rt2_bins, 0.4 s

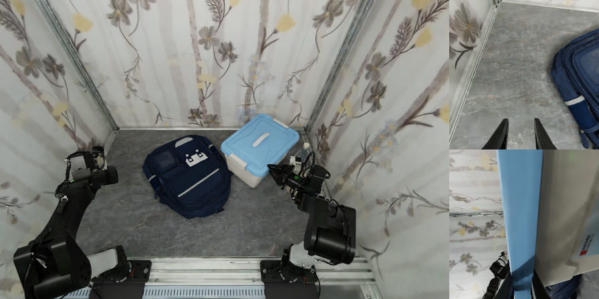R 348 -260 172, 64 76 -10, -7 -8 -99, 18. L 327 401 162, 69 13 -72, 19 -98 1, 30. Camera -134 -64 880, 63 -1 -77, 0 -100 1

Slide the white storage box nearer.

0 128 128 128 128 129 128 224 128 128 128 128 128 128 175
